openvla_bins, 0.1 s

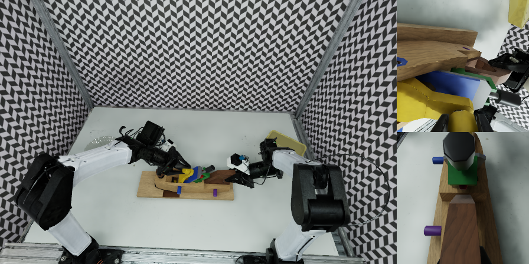R 112 173 799, -87 29 40, 4 -76 65, 22. L -50 138 777, 79 44 44, 61 -68 -41, 27. Camera 817, 1 -65 -76

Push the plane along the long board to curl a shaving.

128 128 128 128 128 128 0 128 128 128 128 128 129 0
